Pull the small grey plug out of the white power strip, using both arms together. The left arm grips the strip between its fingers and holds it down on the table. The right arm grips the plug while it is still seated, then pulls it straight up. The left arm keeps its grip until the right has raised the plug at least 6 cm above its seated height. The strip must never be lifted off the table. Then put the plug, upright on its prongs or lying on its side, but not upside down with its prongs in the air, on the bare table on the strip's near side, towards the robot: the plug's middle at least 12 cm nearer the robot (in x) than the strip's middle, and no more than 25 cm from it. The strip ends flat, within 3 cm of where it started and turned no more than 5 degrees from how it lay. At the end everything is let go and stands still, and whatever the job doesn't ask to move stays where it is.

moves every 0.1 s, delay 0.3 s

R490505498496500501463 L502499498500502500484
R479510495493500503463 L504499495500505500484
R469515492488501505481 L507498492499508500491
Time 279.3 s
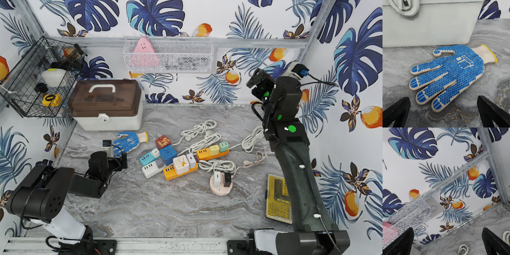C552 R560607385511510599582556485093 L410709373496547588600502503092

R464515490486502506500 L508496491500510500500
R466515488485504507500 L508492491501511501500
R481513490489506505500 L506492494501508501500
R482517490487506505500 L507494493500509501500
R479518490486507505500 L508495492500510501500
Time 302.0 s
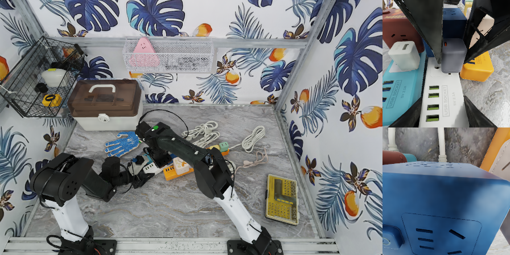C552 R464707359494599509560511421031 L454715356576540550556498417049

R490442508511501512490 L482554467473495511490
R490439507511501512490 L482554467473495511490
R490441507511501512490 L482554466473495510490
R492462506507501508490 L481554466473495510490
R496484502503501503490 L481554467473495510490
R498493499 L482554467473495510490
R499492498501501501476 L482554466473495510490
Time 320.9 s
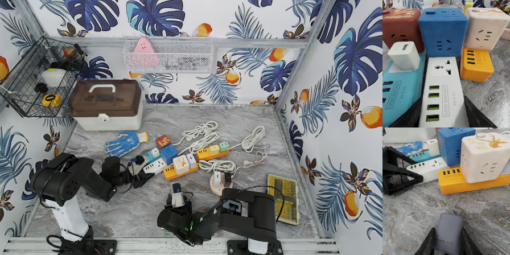C552 R480713326471546584596510528034 L454715356576540550556498417049

R505510500 L498509496496500501490
R506510500500501497490 L498509496496500501490
R506511499500501497490 L498509496496500501490
R507511499500501496490 L498509496496499502490
R507512499499501496490 L498509497496499502490
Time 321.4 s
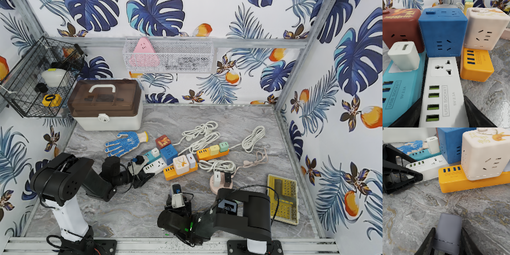C552 R480714326470546584595511528034 L454715356576540550556498417049

R506512499499501496490 L498509496496499501490
R506512499499501496490 L497509496496499501490
R506512499499501496490 L498508496496500501490
R506512499499501496490 L498508496496500501490
R506512499499501496490 L498509496496500501490
R506510499499501496490 L498509496496499502490
R505506500 L498509496496499502490
R504505500 L498509496496499501490
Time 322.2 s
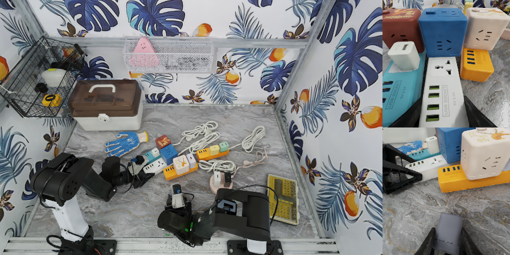C552 R480714326470545584596511527034 L454715356576540550556498417049

R504505500500500497490 L497509496496499501490
R504505500 L497509496496499501490
R504505500 L498509496496500501490
R504505499 L498508496496500501490
R503505499499499497490 L498509496496500502490
R503505499499499497490 L498509496496499502490
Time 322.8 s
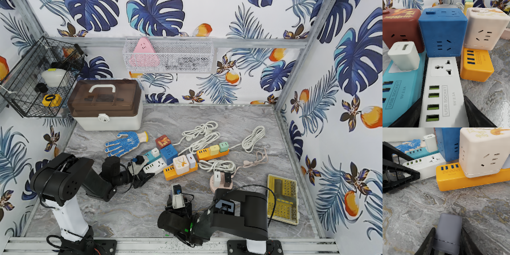C552 R481716326472546584596511526034 L454715356576540550556498417049

R503505499 L498509496496499501490
R503505499499499497490 L498509496496499501490
R503505499 L498509496496499501490
R503505499 L498509496496500501490
R503505499499499497490 L498509496496500501490
R501502500500500499537 L503498497500502499514
R498500500500500500537 L507487498505503497506
R499496499500500500531 L502485496505503497505
R499492498499500500500 L496482494505503497500
R500480494496500500500 L487476489504503499500
R500469491494500500500 L482471485503503500500
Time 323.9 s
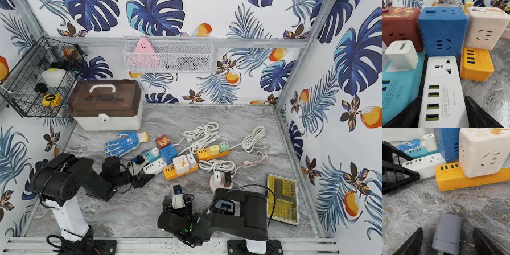C552 R481716326472546584596510526069 L454715356576541550556497417056

R496468492495500502500 L486475486504504500500
R497468490493500501500 L486480482500505502500
R502473487491499497500 L484485478496505504500
R503476488491499497500 L486485480497505504500
R501479491493499499500 L492487484498505502500
